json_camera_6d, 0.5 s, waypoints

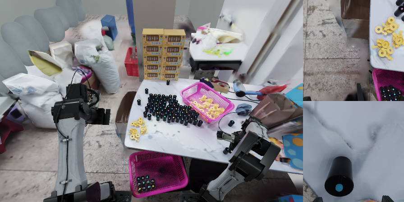R 477 276 816, 0 64 77, 49 -67 55, 63. L -246 80 646, 1 22 98, 100 2 -1, 92. Camera 846, 0 -68 -74
{"right": {"position": [0.477, 0.276, 0.816], "rotation": [-0.872, -0.376, 0.315, 0.490, -0.674, 0.553], "gripper": 0.063}, "left": {"position": [-0.246, 0.080, 0.646], "rotation": [0.024, -0.975, 0.220, 1.000, 0.022, -0.014], "gripper": 0.092}}

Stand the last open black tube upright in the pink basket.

{"right": {"position": [0.465, 0.293, 0.824], "rotation": [-0.874, -0.384, 0.297, 0.484, -0.638, 0.600], "gripper": 0.064}, "left": {"position": [-0.246, 0.079, 0.646], "rotation": [0.023, -0.976, 0.219, 1.000, 0.021, -0.014], "gripper": 0.092}}
